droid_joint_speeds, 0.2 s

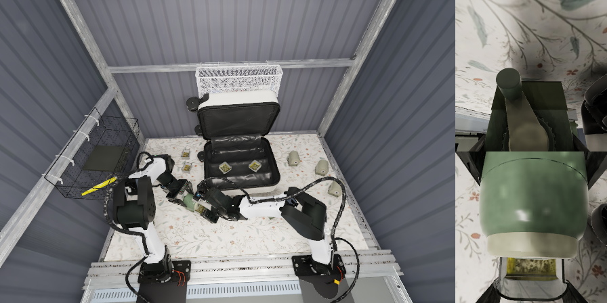R joints 63 116 71 -3 -1 -2, 232 152 41, 30 60 -74, 90 -43 1, 54. L joints 1 107 74 -75 30 -57, 268 227 77, -26 -50 -83, 89 -46 0, 62. Camera -124 49 873, 65 -1 -76, -4 -100 -2

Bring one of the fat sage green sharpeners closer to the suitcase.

[-0.01, 0.09, 0.19, -0.16, -0.02, -0.01, 0.54, -0.02, 0.06, 0.08, -0.10, -0.05, -0.02, 0.44]
